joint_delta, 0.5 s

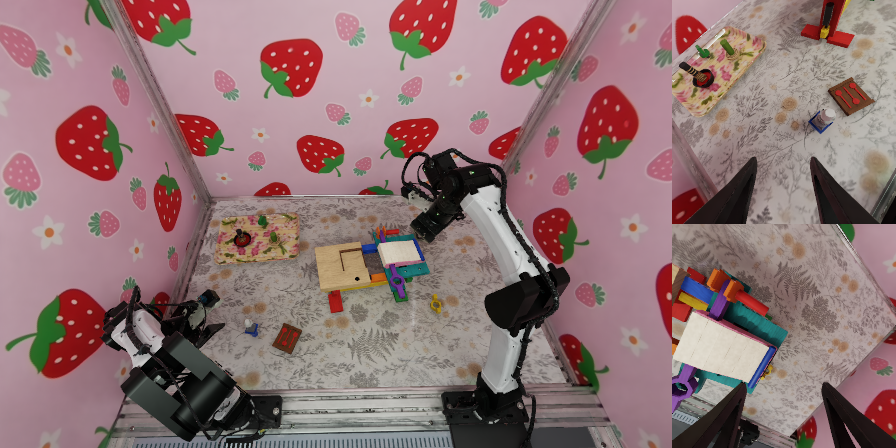R joints 18 113 126 -89 3 -24, 391 -191 252, 25 4 -97, 64 -76 14, 79. L joints 54 77 48 -67 44 110, 201 388 123, 52 -46 -72, -76 -64 -14, 56. Camera -107 71 893, 63 -1 -78, -2 -100 0

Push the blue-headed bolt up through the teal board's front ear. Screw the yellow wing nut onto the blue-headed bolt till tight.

R475463443521490673501 L579473346516528531500
